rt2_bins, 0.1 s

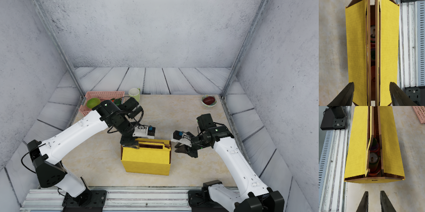R 171 -144 210, 5 74 -67, 100 -8 -1, 18. L 189 39 248, -1 -34 -94, -100 8 -1, 55. Camera -145 -56 875, 66 0 -75, 0 -100 1

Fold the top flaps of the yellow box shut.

0 128 128 128 128 128 128 205 128 128 128 128 128 128 101
